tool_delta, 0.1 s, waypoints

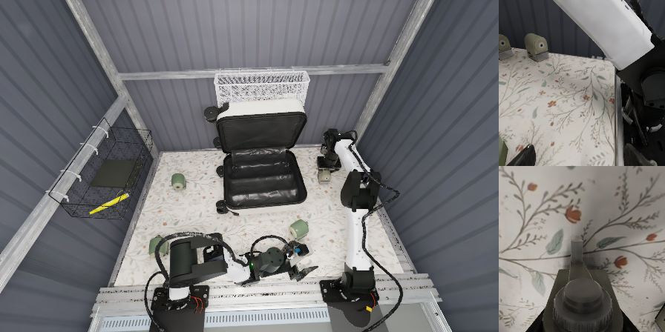R 366 809 644, 4 99 12, 100 -4 -2, 49. L 204 768 223, 95 21 24, 25 -3 -97, 70. Camera 873, -1 76 65, 100 2 0

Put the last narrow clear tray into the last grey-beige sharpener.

R511493506504503500489 L499500500500500500501
